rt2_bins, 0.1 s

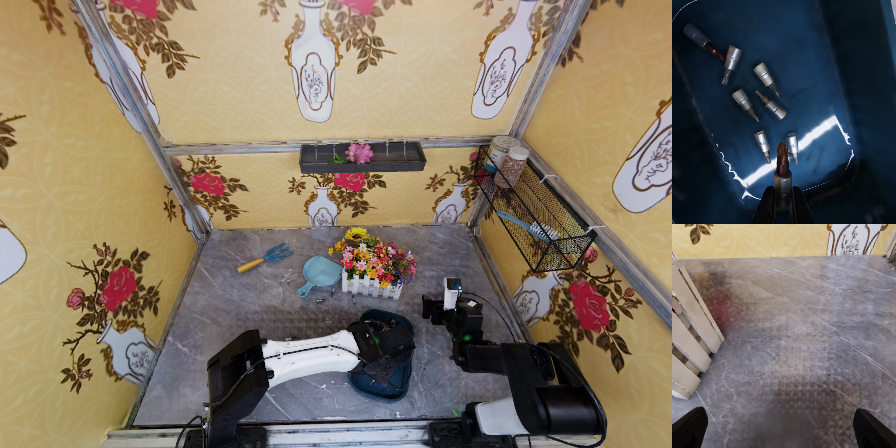R 350 -307 83, 90 1 -43, 0 -100 -3, 93. L 156 -84 82, 18 -19 -96, -60 -80 5, 9. Camera -104 13 892, 70 0 -71, -2 -100 -2

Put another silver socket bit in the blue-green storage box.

0 128 128 128 128 128 128 0 128 126 124 128 127 128 255
